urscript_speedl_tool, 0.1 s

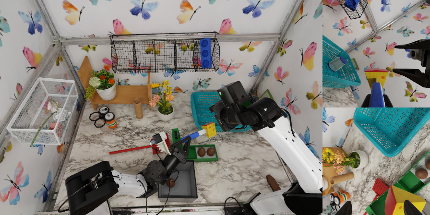R 215 563 440, -11 78 62, 54 57 -62, 58. L 97 634 370, 62 -25 75, 26 -83 -49, 14. Camera 886, -1 76 65, 100 1 0

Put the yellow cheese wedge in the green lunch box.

speedl(in_tool([-0.026, 0.051, -0.027, -0.08, -0.17, 0.26]), a=5) # right
rq_move(97) # right
speedl(in_tool([0.000, 0.000, 0.000, 0.00, 0.00, 0.00]), a=5) # left
rq_move(255) # left
